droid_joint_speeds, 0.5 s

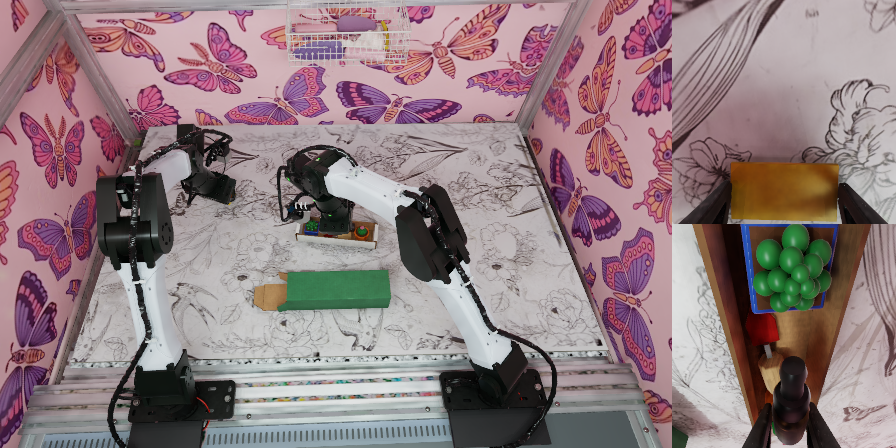R joints 43 138 121 -75 17 -38, 374 -27 55, 17 -23 -96, 97 -13 20, 21. L joints 1 130 97 -36 7 20, 511 293 14, 35 -12 -93, -34 -94 -1, 71. Camera -156 9 877, 54 -2 -84, -4 -100 0

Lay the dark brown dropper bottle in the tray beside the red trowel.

[-0.01, 0.02, -0.07, 0.11, 0.01, -0.02, 0.83, 0.00, 0.00, 0.00, 0.00, 0.00, 0.00, 0.30]
